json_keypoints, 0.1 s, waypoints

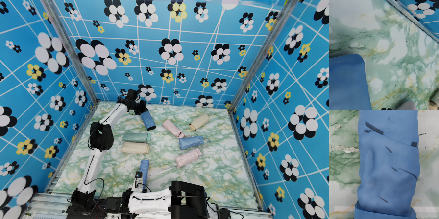R 79 58 36, 48 -1 -87, -2 -100 0, 45. L 608 97 96, 45 -53 -72, 27 -69 67, 0. Camera -75 -69 874, 67 3 -74, 7 -100 2
{"right": {"points": [21.1, 58.9, 141.4, 79.8, 90.4, 36.5, 78.7, 25.8, 36.4]}, "left": {"points": [553.8, 160.5, 182.0, 610.4, 90.0, 102.4, 605.0, 103.8, 88.9]}}

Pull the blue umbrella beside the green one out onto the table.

{"right": {"points": [26.1, 55.4, 129.4, 88.0, 62.6, 26.4, 87.4, 42.7, 26.5]}, "left": {"points": [554.5, 160.0, 178.8, 610.1, 89.5, 98.6, 604.8, 103.4, 85.2]}}
